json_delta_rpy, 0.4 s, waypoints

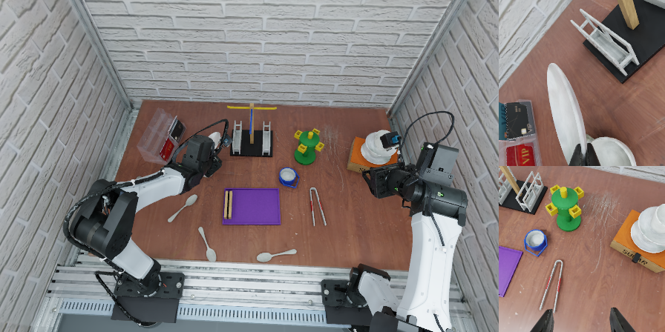R 251 -310 290, 68 21 -70, 29 -96 -1, 45. L 413 160 128, 79 -9 -61, -49 -69 -54, 4. Camera -150 -5 932, 54 3 -84, 4 -100 -1

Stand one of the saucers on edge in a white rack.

{"right": {"position": {"x": -0.1, "y": 0.2, "z": -0.2}, "rotation": {"roll": 0.1, "pitch": 0.1, "yaw": 0.1}}, "left": {"position": {"x": 68.3, "y": -58.0, "z": 37.2}, "rotation": {"roll": -40.4, "pitch": 6.2, "yaw": 2.0}, "grip": 0.00}}
